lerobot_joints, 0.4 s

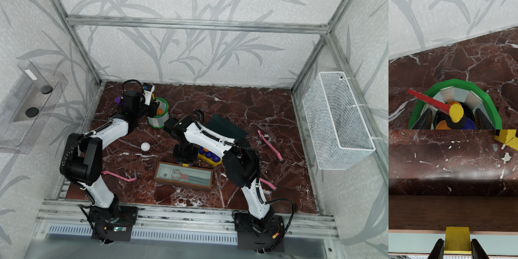R joints 51 121 101 -76 -12 57, 213 14 82, -24 4 -97, -10 -99 -1, 26. L joints -11 100 62 8 7 5, 490 186 156, 82 -29 -50, -34 -94 -1, 46. Camera -139 -43 972, 51 3 -86, 6 -100 0
{"right_j1.pos": 51.2, "right_j2.pos": 121.2, "right_j3.pos": 101.1, "right_j4.pos": -76.0, "right_j5.pos": -11.8, "right_j6.pos": 56.5, "right_grip.pos": 29, "left_j1.pos": -10.6, "left_j2.pos": 99.9, "left_j3.pos": 61.6, "left_j4.pos": 8.0, "left_j5.pos": 7.0, "left_j6.pos": 4.7, "left_grip.pos": 51}

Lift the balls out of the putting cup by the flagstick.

{"right_j1.pos": 51.3, "right_j2.pos": 122.0, "right_j3.pos": 101.0, "right_j4.pos": -75.8, "right_j5.pos": -12.2, "right_j6.pos": 56.5, "right_grip.pos": 48, "left_j1.pos": -10.6, "left_j2.pos": 99.9, "left_j3.pos": 61.6, "left_j4.pos": 8.0, "left_j5.pos": 7.0, "left_j6.pos": 4.7, "left_grip.pos": 45}
